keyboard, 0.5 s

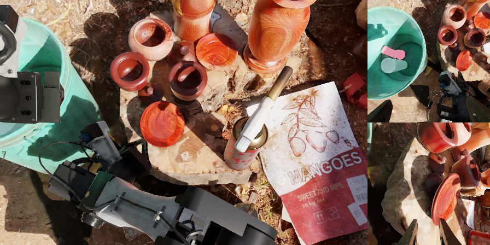R -99 760 231, 24 58 78, 72 -64 25, 30. L -233 497 235, 4 88 47, 100 -2 -5, 92. Camera 806, 0 94 35, 100 0 0

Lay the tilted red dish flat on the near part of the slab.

R> d6 f11 w13 k1 x1
